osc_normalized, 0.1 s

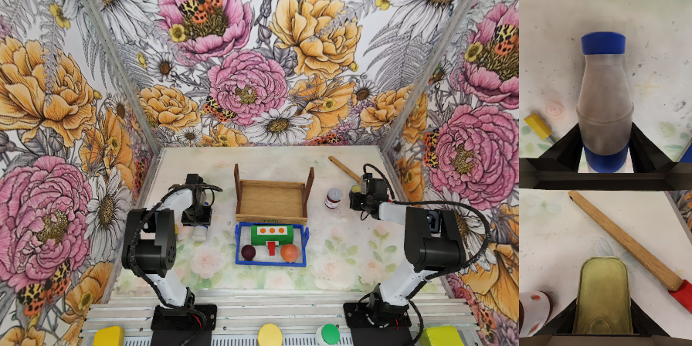R 420 -355 35, 66 -8 -75, -12 -99 0, 56. L 317 294 29, 9 -1 -100, -1 -100 1, 54. Camera -126 71 889, 63 -1 -78, -1 -100 0

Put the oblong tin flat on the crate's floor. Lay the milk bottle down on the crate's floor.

[-0.065, 0.042, 0.094, 0.002, 0.013, 0.022, 0.02, -0.002, -0.010, 0.082, 0.002, -0.004, -0.030, 0.08]
